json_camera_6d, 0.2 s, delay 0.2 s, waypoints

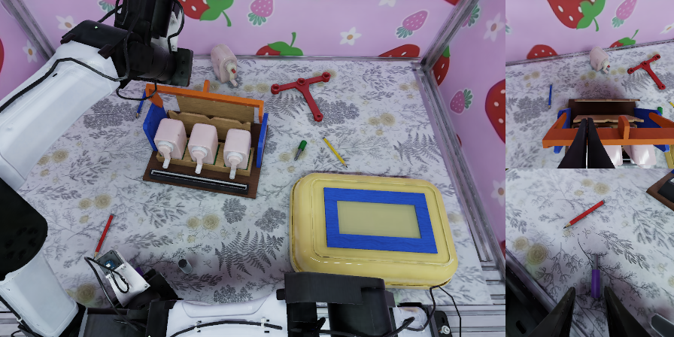R -229 232 627, -46 -10 88, 77 -55 33, 38. L -156 -205 645, 9 -21 97, 98 16 -6, 0. Camera 696, 3 -47 -88
{"right": {"position": [-0.229, 0.232, 0.627], "rotation": [-0.454, -0.830, -0.325, 0.766, -0.550, 0.333], "gripper": 0.038}, "left": {"position": [-0.156, -0.205, 0.645], "rotation": [0.149, -0.964, -0.219, 0.985, 0.165, -0.059], "gripper": 0.000}}

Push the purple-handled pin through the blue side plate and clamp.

{"right": {"position": [-0.229, 0.230, 0.642], "rotation": [-0.445, -0.831, -0.333, 0.779, -0.543, 0.314], "gripper": 0.037}, "left": {"position": [-0.156, -0.205, 0.645], "rotation": [0.147, -0.965, -0.218, 0.984, 0.164, -0.065], "gripper": 0.000}}
